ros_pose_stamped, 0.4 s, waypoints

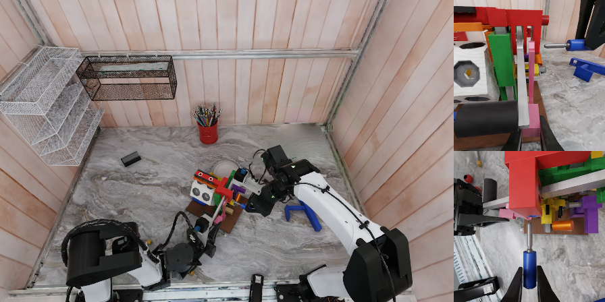R 228 -131 156, 4 54 -84, 84 -48 -27, 13. L 205 -23 86, 79 -60 -16, -60 -80 2, 17. Camera -115 -55 858, 63 -1 -77, -3 -100 -1
right_pose: {position: {x: 0.2285, y: -0.1314, z: 0.1558}, orientation: {x: -0.846, y: -0.453, z: -0.148, w: 0.237}}
right_gripper: {position: 0.0133}
left_pose: {position: {x: 0.2054, y: -0.0231, z: 0.0860}, orientation: {x: 0.723, y: -0.235, z: 0.614, w: 0.214}}
left_gripper: {position: 0.0166}

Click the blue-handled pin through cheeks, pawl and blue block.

right_gripper: {position: 0.0000}
left_pose: {position: {x: 0.2159, y: -0.0097, z: 0.0853}, orientation: {x: 0.734, y: -0.210, z: 0.617, w: 0.191}}
left_gripper: {position: 0.0016}
